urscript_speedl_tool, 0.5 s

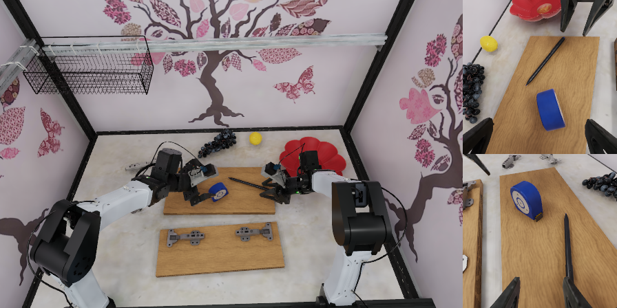R 106 812 505, -82 54 21, 26 2 97, 44. L -87 760 503, 69 60 41, 28 30 -91, 92. Camera 891, -1 77 63, 100 1 0

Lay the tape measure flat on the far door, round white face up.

speedl(in_tool([-0.010, -0.053, -0.010, 0.11, -0.07, -0.07]), a=5) # right
rq_move(135) # right
speedl(in_tool([0.010, 0.004, 0.012, -0.15, -0.40, 0.54]), a=5) # left
rq_move(1) # left
